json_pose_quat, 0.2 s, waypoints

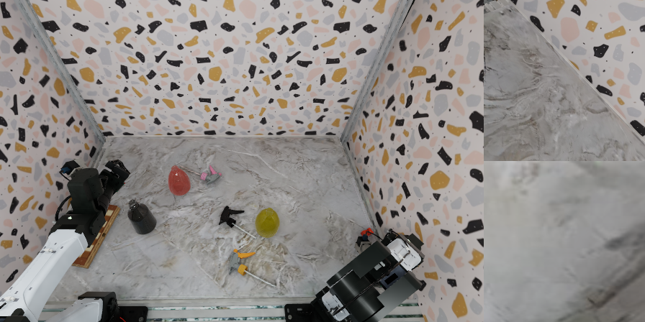R 95 -462 14, -2 4 -100, 0 -100 -4, 24. L 362 335 236, 91 21 -36, 39 -70 60, 92. Camera -129 -60 874, 65 -2 -76, -2 -100 1
{"right": {"position": [0.095, -0.462, 0.014], "rotation": [0.018, -1.000, 0.002, 0.008], "gripper": 0.024}, "left": {"position": [0.362, 0.335, 0.236], "rotation": [0.132, 0.739, 0.364, 0.551], "gripper": 0.092}}

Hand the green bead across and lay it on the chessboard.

{"right": {"position": [0.122, -0.446, 0.066], "rotation": [-0.001, -0.998, -0.001, -0.061], "gripper": 0.011}, "left": {"position": [0.343, 0.281, 0.243], "rotation": [0.312, 0.729, 0.327, 0.514], "gripper": 0.055}}
